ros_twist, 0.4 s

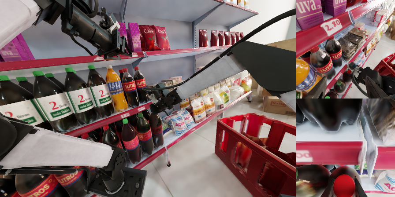R 361 205 334, 63 56 -53, 67 -74 1, 29. L 223 259 676, 91 -16 -38, -17 -98 0, 60. Camera -148 68 590, 91 29 -30, 25 -95 -18

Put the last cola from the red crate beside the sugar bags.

right_twist: {linear: {x: -0.001, y: -0.002, z: -0.001}, angular: {x: -0.01, y: -0.01, z: 0.00}}
right_gripper: {position: 0.000}
left_twist: {linear: {x: 0.000, y: 0.000, z: 0.000}, angular: {x: 0.00, y: 0.00, z: 0.00}}
left_gripper: {position: 0.060}
